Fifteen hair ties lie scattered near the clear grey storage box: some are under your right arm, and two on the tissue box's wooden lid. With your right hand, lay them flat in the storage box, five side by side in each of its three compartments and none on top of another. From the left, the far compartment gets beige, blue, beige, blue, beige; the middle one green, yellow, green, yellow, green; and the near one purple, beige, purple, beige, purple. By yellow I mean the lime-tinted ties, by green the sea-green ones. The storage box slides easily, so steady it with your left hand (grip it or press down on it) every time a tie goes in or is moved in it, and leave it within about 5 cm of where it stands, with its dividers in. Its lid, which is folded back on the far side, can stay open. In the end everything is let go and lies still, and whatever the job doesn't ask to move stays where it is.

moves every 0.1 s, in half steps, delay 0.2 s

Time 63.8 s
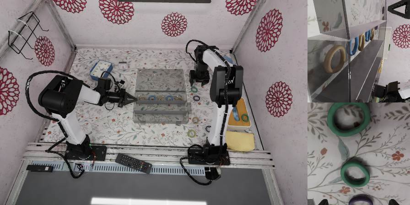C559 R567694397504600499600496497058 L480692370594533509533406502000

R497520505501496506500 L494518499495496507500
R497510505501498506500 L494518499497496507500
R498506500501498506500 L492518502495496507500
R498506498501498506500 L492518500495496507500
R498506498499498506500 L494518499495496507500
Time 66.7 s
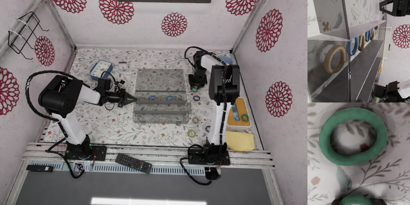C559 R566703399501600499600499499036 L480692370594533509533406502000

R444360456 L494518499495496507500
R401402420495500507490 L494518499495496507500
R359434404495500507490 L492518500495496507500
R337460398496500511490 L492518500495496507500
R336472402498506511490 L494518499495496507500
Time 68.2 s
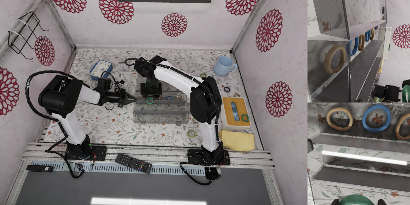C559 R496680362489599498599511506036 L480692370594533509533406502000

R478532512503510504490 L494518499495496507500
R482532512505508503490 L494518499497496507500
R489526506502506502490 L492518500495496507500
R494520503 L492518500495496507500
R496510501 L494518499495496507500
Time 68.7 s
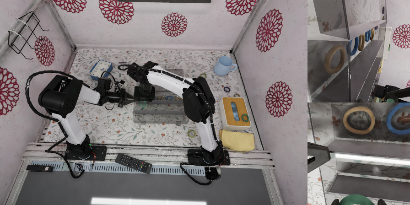C559 R489686362487599498599513502036 L480692370594533509533406502000

R498504498 L494518499495496507500
R500504498 L494518499495496507500
R500504498 L494518499495496507500
R500504498 L494518499495496507500
L494518499495496507500
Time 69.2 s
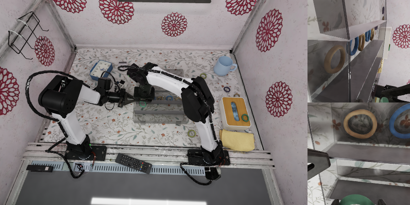C559 R489687363487599499599513501036 L480692370594533509533406502000

L492518500495496507500
L492518500495496507500
L494518499495496507500
L494518499495496507500
L494518499495496507500
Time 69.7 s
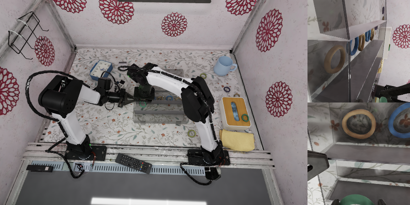C559 R489688363487599499599513499036 L480692370594533509533406502000

R494522503 L492518500495496507500
R489542506 L494518499495496507500
R487562505 L494518499495496507500
R484570503 L494518499495496507500
R484556503 L494518499495496507500
R483540507 L494518499495496507500
R485526507505498505490 L494518499495496507500
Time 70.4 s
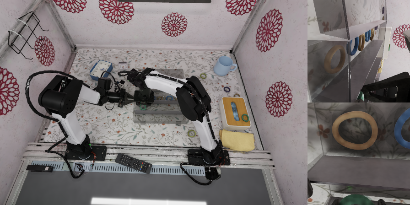C559 R489697362489599497599511499036 L480692370594533509533406502000

R489522506 L492518500495496507500
R493516504502500502514 L492518500495496507500
R494508503502500502508 L494518499495496507500
R494502501502500500505 L494518499495496507500
R491500504 L494518499495496507500
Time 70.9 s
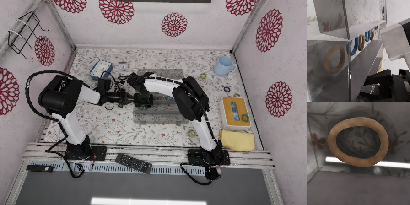C559 R488703363488599498599512500042 L480692370594533509533406502000

R497470505 L494518499495496507500
R501438504 L494518499495496507500
R514396499502498502517 L494518499495496507500
R526360497503498504517 L492518500495496507500
R568362470502498502510 L492518500495496507500
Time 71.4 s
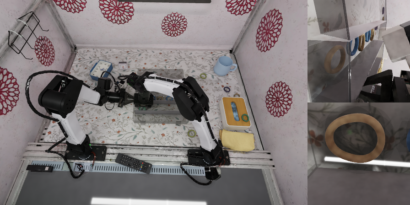C559 R488701363490599498599510499047 L480692370594533509533406502000

R602376449504498499500 L494518499495496507500
R640418425501500496500 L494518499495496507500
R654456415500498492500 L494518499495496507500
R654480415500498490500 L494518499495496507500
R647482418502496491500 L494518499495496507500
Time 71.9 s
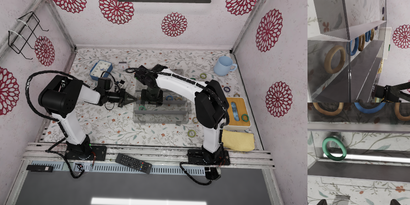C559 R503683354490599499599510499060 L480692370594533509533406502000

R642480423505496493500 L494518499495496507500
R643480421505496493500 L492518500495496507500
R643484421503496493500 L492518500495496507500
R643488419500494492500 L494518499495496507500
R623514431500494492500 L494518499495496507500
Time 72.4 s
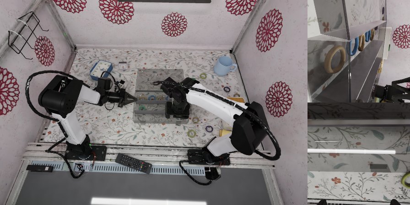C559 R532681336496600499600504497060 L480692370594533509533406502000

R603538441498492492500 L494518499495496507500
R564564465496490493500 L494518499495496507500
R532572488499490494500 L494518499495496507500
R505560507504490499500 L494518499495496507500
R494544520509494504500 L492518500495496507500
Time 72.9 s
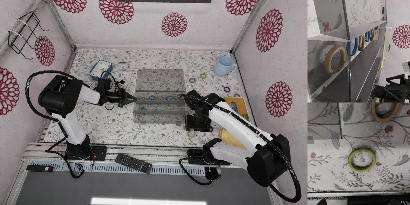C559 R554689324502600497600498496060 L480692370594533509533406502000

R491534524509496506500 L492518500495496507500
R490532522509496504500 L494518499495496507500
R493520518507496503500 L494518499495496507500
R494508513507496503500 L494518499495496507500
R494498513507498505500 L492518500495496507500
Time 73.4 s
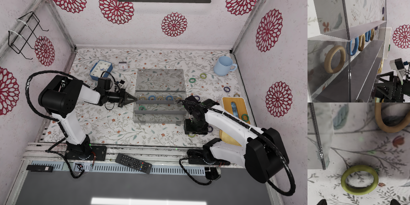C559 R554699325502600497600498498060 L480692370594533509533406502000

R498496509 L494518499495496507500
R499496504 L494518499495496507500
R500496502 L494518499495496507500
R500496500 L494518499495496507500
L494518499495496507500
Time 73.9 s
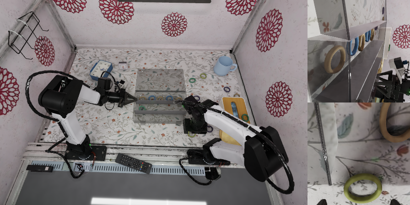C559 R553699326501600499600499499060 L480692370594533509533406502000

L494518499495496507500
L492518500495496507500
L492518500495496507500
L494518499495496507500
L494518499495496507500
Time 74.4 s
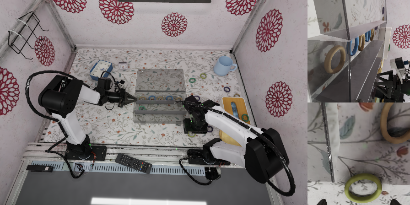C559 R553699326500600501600500500060 L480692370594533509533406502000

R502512502 L494518499495496507500
R507526503 L492518500495496507500
R505532505 L494518499495496507500
R500530508 L494518499495496507500
R494530511500498502494 L494518499495496507500
R492534512502498502494 L494518499495496507500
R492526510502498502471 L494518499495496507500
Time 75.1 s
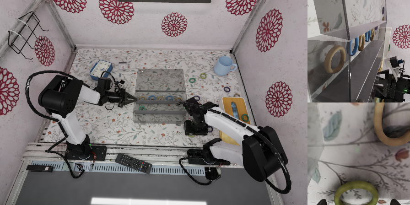C559 R555704326501600499600498499058 L480692370594533509533406502000

R496520501498498500475 L494518499495496507500
R499514496496500501486 L492518500495496507500
R499514494496498501490 L492518500495496507500
R497482496496498501490 L494518499495496507500
R499452494496498501490 L494518499495496507500
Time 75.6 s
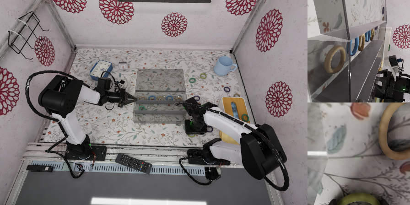C559 R555705327501600501600499499040 L480692370594533509533406502000

R497404496 L494518499495496507500
R494360503 L492518500495496507500
R478360511 L494518499495496507500
R467382509491500498490 L494518499495496507500
R433430523487500494490 L494518499495496507500
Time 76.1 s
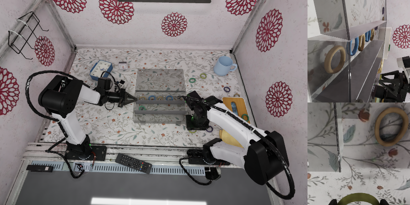C559 R553690330499600504600501500040 L480692370594533509533406502000

R401460544489502494490 L492518500495496507500
R376482565493504497490 L494518499495496507500
R365490582498508500490 L494518499495496507500
R357490591503508506490 L494518499495496507500
R351492594505508505490 L492518500495496507500
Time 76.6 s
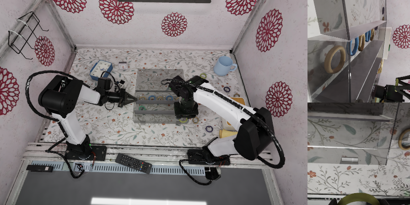C559 R537679338503600498600497504040 L480692370594533509533406502000

R355498590503506506490 L494518499495496507500
R361500582503506504490 L494518499495496507500
R392514562500506502490 L494518499495496507500
R421526542 L492518500495496507500
R457536519495504497490 L494518499495496507500
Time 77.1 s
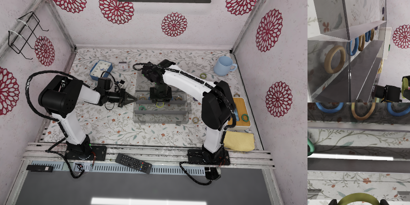C559 R509678358500600500600500503040 L480692370594533509533406502000

R473538509 L494518499495496507500
R478538504 L494518499495496507500
R477540507 L492518500495496507500
R478536504 L494518499495496507500
R484532499 L494518499495496507500
